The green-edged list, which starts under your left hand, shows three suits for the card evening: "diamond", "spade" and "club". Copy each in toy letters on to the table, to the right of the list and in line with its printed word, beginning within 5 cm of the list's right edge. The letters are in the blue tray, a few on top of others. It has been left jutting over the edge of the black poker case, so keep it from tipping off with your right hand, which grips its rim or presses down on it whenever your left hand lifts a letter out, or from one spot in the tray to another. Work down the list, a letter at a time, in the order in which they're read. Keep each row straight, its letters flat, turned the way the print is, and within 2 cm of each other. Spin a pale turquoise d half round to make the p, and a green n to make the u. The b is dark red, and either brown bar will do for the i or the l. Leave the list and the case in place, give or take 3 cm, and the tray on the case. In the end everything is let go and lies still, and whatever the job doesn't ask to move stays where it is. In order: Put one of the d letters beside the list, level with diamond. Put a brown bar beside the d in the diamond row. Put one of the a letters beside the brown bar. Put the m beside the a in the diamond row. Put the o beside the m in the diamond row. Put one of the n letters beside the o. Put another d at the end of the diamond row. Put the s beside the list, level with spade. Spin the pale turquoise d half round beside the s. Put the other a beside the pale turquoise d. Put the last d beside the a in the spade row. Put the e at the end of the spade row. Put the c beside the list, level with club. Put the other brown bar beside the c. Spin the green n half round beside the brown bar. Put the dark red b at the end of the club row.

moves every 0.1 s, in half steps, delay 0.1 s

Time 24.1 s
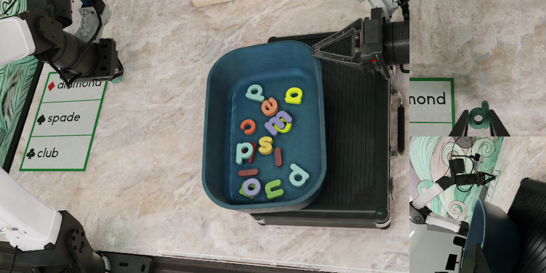C556 R478663364401503516506597523000 L384688395504594533599501486024

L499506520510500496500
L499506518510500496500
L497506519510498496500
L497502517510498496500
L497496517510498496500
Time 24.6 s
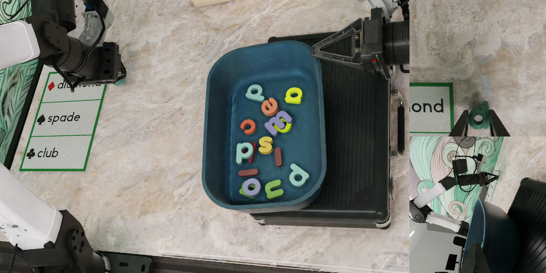C556 R478663364401503516506597523000 L383691396504594534599501485024

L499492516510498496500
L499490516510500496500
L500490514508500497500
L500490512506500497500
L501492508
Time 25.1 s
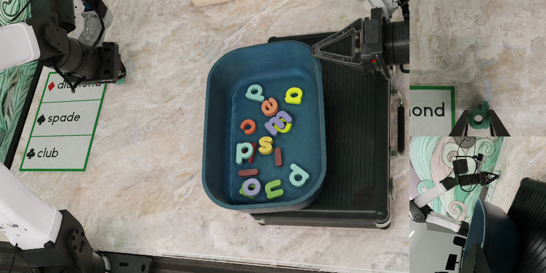C556 R478663364401503516506597523000 L383691397504593536599501486024

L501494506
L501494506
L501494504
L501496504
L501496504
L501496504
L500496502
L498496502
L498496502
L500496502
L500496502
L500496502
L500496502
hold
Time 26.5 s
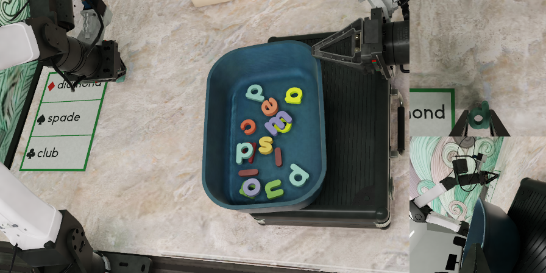C556 R478663364401503516506597523000 L383691398505593537599500486024

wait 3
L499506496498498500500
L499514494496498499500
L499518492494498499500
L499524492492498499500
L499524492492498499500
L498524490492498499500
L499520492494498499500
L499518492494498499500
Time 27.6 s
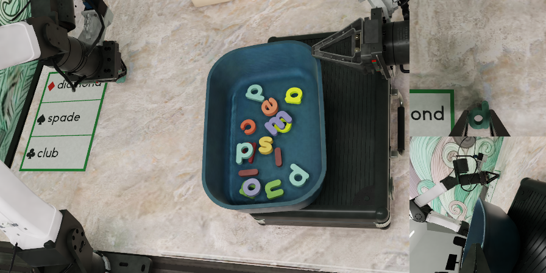C556 R478663364401503516506597523000 L383692398505593536599500486024

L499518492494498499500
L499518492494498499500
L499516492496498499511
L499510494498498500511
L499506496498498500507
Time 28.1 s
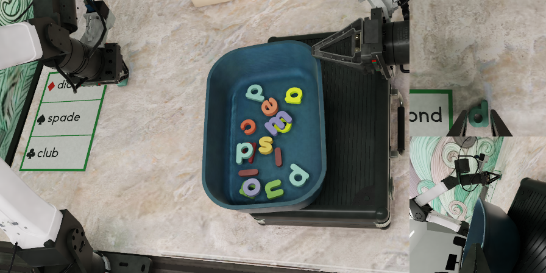C556 R478663364401503516506597523000 L383693397505594534599500486030

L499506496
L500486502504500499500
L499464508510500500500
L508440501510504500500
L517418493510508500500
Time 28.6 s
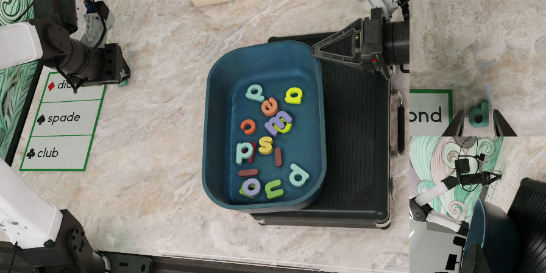C556 R478663364401503516506597523000 L383693397505594535599499486033

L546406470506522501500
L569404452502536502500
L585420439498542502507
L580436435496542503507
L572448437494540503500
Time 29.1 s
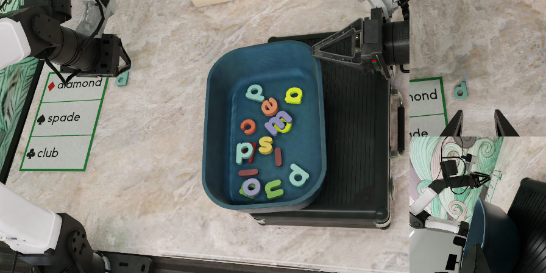C556 R478663364401503516506597523000 L392679391510593536596500473038

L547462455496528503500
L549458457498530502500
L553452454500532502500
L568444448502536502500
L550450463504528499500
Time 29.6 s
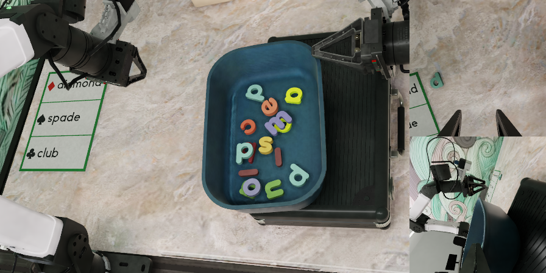C556 R478663364401503516506597523000 L403674381515594530589500455040

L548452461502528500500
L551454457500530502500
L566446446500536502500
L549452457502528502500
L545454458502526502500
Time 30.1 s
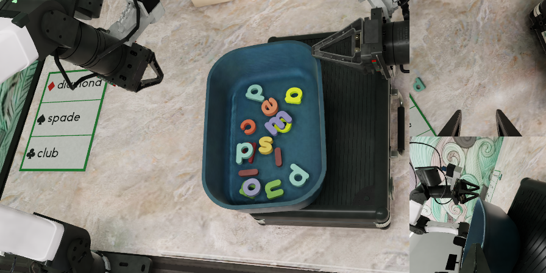C556 R478663364401503516506597523000 L414667373519595525580500440040

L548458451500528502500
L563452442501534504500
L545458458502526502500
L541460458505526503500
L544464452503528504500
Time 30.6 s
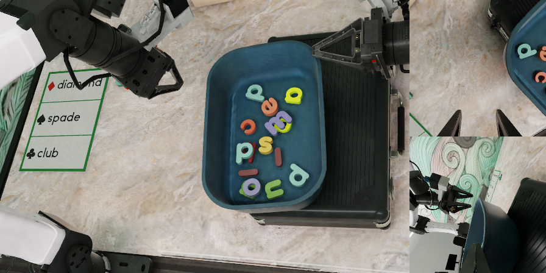C556 R478663364401503516506597523000 L425662365522595520568499427040

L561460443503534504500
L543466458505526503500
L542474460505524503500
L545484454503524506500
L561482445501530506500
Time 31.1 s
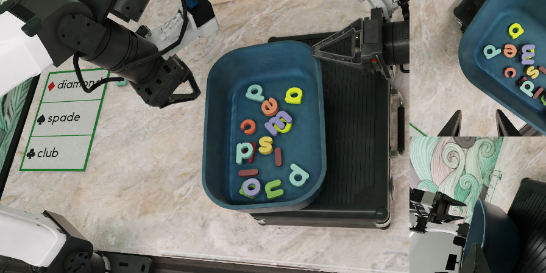C556 R478663364401503516506597523000 L435658356524596516555500416040

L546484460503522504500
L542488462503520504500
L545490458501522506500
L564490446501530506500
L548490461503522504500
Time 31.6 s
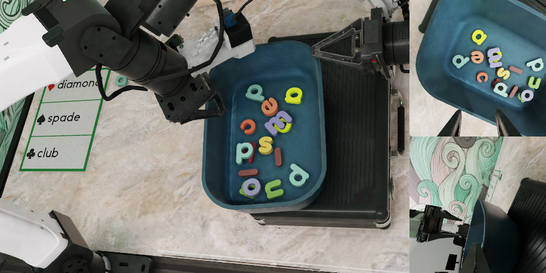C556 R478663364401503516506597523000 L446657346525596511539501408040

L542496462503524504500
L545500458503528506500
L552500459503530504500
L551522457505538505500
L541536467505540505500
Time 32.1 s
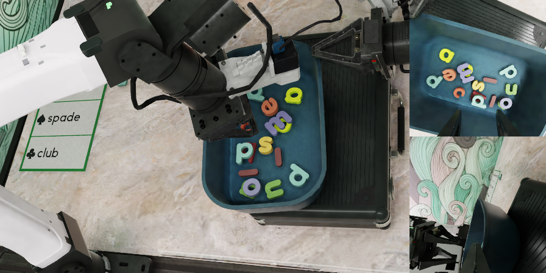C556 R478663364401503516506597523000 L457659338523597506522501403040

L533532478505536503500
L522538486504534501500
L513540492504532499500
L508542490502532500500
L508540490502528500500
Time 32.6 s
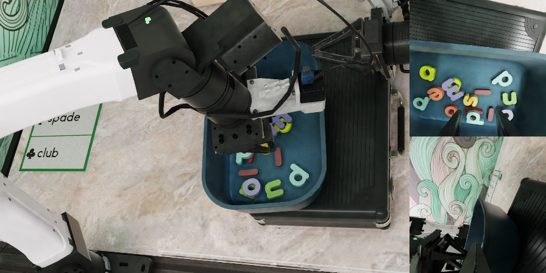C556 R478663364401503516506597523000 L460666335521598503505503400040

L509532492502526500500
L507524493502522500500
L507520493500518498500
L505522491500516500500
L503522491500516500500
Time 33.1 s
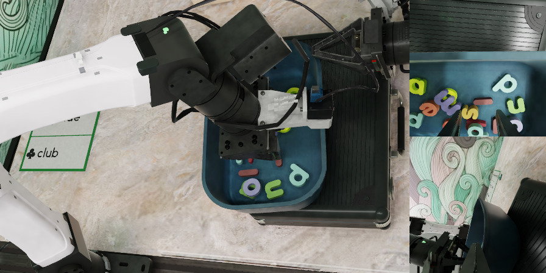C556 R478663364401503516506597523000 L461671334520598502494503400040

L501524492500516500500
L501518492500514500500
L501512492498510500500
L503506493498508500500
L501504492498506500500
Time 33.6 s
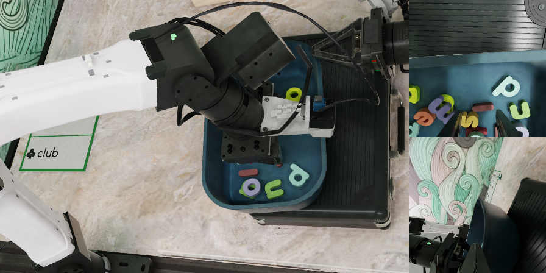C556 R478663364401503516506597523000 L461674334520598501489504401040

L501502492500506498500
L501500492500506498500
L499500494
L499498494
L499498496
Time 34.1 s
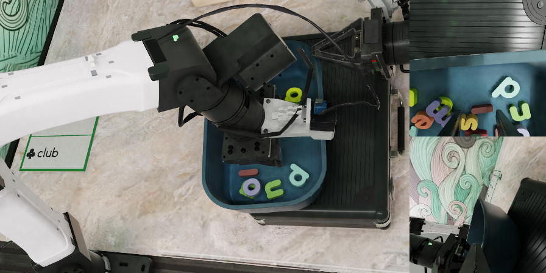C556 R478663364401503516506597523000 L461675334520598501487503401040

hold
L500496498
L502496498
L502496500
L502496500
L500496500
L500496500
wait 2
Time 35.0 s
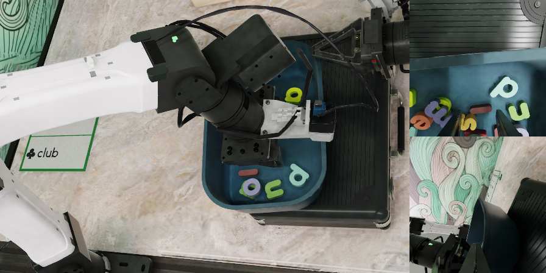C556 R478663364401503516506597523000 L461675333520598500486503401040

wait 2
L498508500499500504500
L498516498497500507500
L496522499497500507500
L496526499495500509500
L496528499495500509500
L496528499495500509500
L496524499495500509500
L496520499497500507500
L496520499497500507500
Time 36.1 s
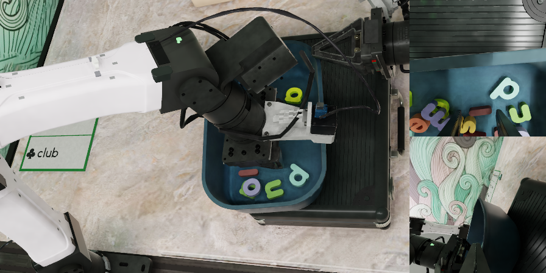C556 R478663364401503516506597523000 L461676333519598500486502401040

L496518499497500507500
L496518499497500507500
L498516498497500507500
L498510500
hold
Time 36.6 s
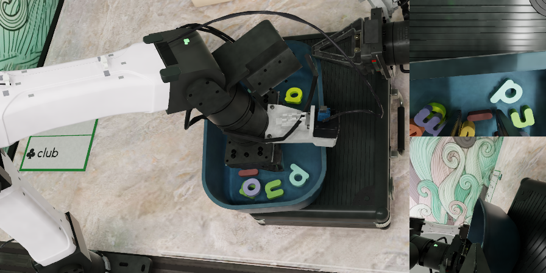C556 R478663364401503516506597523000 L461679333516599498486501401040

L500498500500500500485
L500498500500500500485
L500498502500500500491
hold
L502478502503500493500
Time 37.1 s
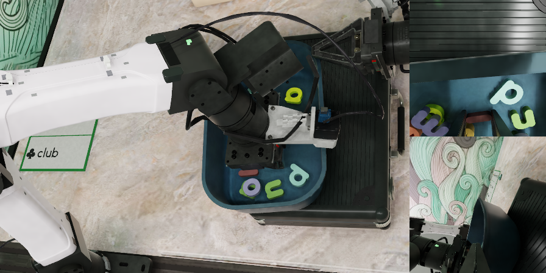C556 R478663364401503516506597523000 L461679333516599498486500401028

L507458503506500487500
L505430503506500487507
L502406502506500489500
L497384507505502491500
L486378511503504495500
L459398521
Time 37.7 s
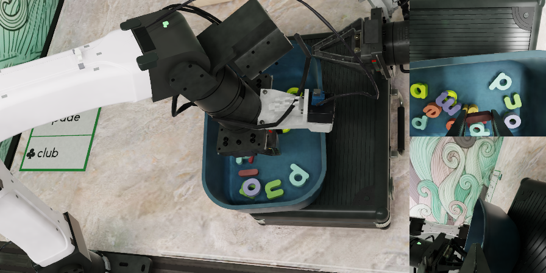C556 R478663364401503516506597523000 L462667334521598500485503401028

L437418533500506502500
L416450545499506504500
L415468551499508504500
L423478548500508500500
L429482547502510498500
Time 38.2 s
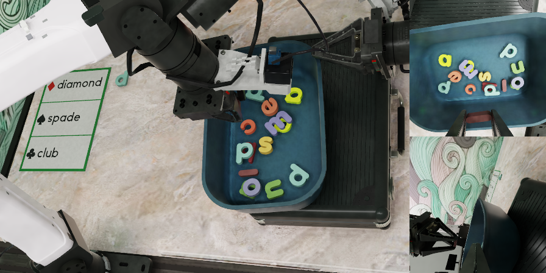C556 R478663364401503516506597523000 L451656343519598499485502401028

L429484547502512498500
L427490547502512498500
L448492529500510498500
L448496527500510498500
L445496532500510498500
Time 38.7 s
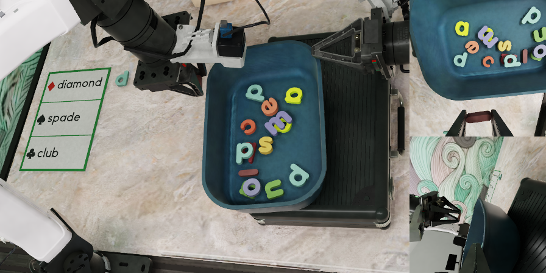C556 R478663364401503516506597523000 L439655354518598499483502402028

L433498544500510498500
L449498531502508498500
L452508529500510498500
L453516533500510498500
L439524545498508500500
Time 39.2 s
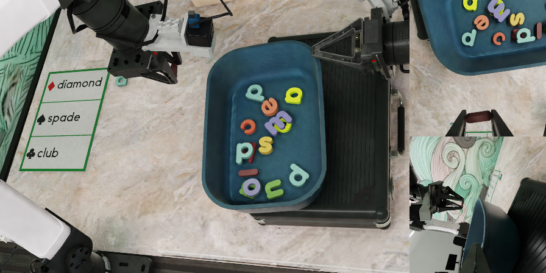C556 R478663364401503516506597523000 L428655362519598499480503402028

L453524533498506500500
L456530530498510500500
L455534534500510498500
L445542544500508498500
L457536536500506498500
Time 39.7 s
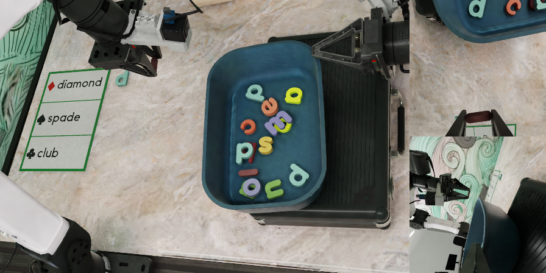C556 R478663364401503516506597523000 L417659370518598498478502403028

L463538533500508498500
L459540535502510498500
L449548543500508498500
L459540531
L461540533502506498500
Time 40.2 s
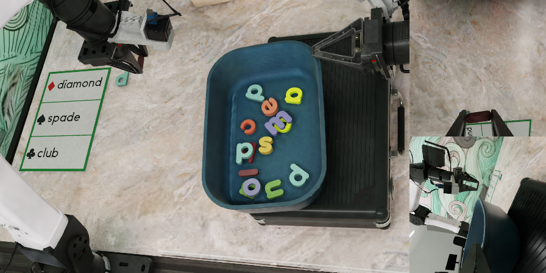C556 R478663364401503516506597523000 L408667378517598497476501403028

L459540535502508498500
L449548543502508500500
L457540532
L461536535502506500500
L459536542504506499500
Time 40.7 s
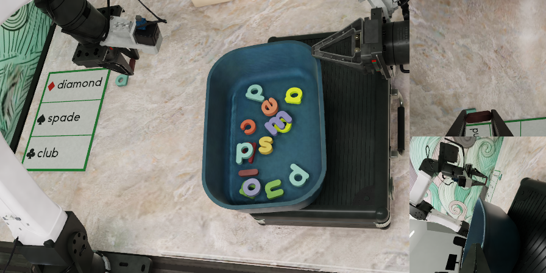C556 R478663364401503516506597523000 L399676385517598496473501404028

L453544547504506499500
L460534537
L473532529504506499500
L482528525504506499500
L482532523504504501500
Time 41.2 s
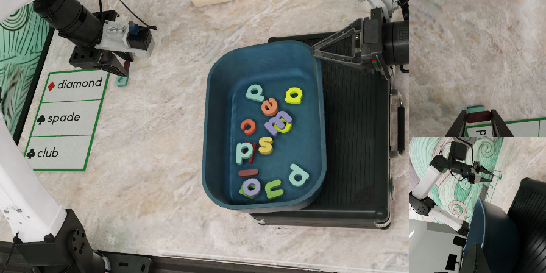C556 R478663364401503516506597523000 L392684390517598496471501404028

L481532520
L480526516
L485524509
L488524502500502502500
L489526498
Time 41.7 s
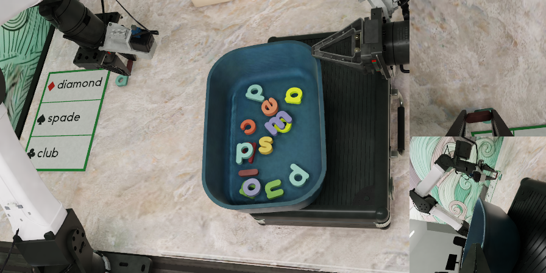C556 R478663364401503516506597523000 L391688394518598498469504405028

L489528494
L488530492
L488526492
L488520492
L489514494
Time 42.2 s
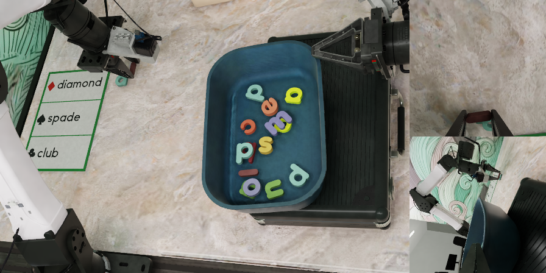C556 R478663364401503516506597523000 L391691394518598498467504406028

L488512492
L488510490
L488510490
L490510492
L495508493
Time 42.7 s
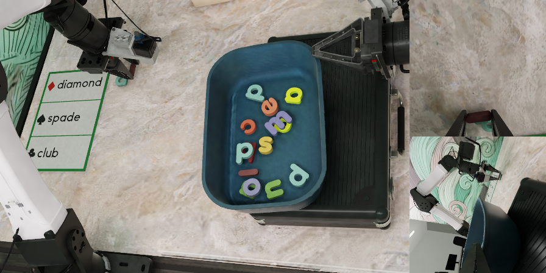C556 R478663364401503516506597523000 L390692394517598498468504405028

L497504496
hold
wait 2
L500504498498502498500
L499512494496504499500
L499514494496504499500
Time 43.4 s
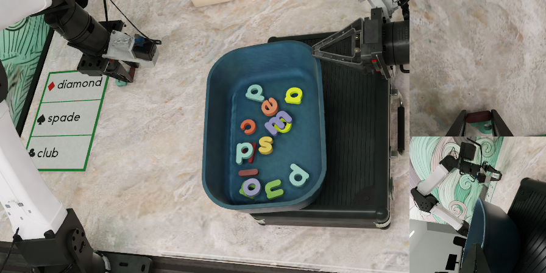C556 R478663364401503516506597523000 L389693393517599497468502405028

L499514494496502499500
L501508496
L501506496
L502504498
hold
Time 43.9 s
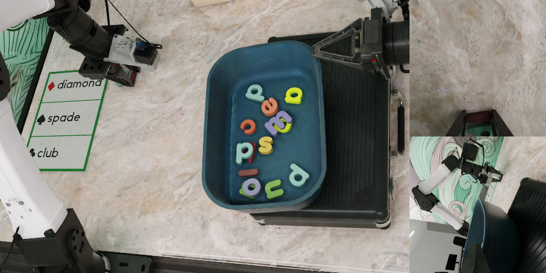C556 R478663364401503516506597523000 L389695392517598494467500406028

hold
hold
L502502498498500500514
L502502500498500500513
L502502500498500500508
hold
